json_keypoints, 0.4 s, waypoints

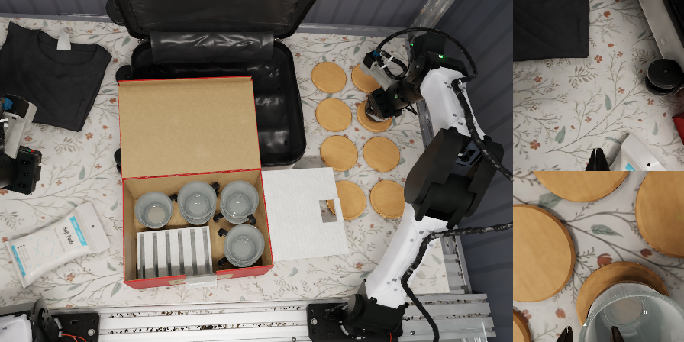R 480 -400 62, 25 15 -96, 49 -87 -1, 27. L 292 306 182, 54 -15 -83, -26 -97 1, 0. Camera 1 7 886, 35 -13 -93, -4 -99 12
{"right": {"points": [449.7, -417.5, 176.9, 468.6, -379.4, 62.3, 491.5, -420.3, 62.0]}, "left": {"points": [226.9, 323.9, 281.5, 289.1, 296.1, 182.2, 294.3, 315.4, 182.1]}}

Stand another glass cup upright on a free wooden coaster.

{"right": {"points": [433.6, -392.5, 232.6, 452.0, -354.5, 117.8, 474.8, -395.6, 117.5]}, "left": {"points": [226.7, 323.7, 281.4, 289.0, 296.0, 182.2, 294.3, 315.3, 182.1]}}
